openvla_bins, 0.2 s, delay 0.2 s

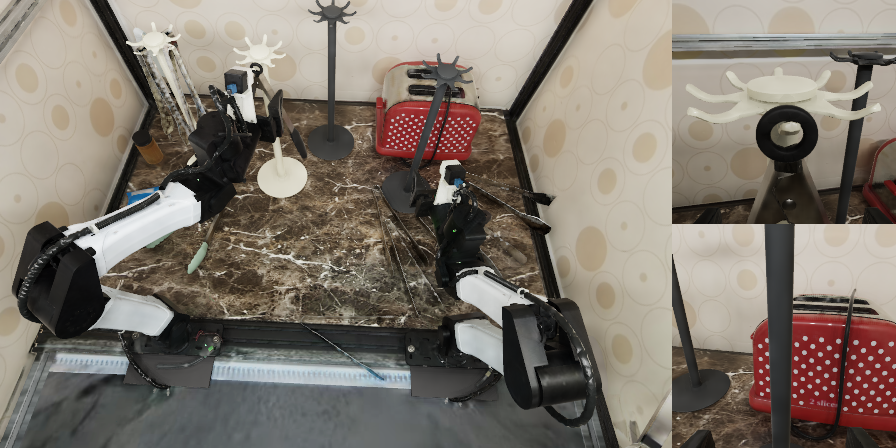R 213 -111 820, -12 -87 47, 99 -10 8, 68. L -149 -257 731, 21 -88 43, 98 19 -9, 72. Camera 862, 2 -48 -88

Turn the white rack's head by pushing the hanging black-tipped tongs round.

128 128 128 128 128 128 192 135 127 130 127 121 117 201
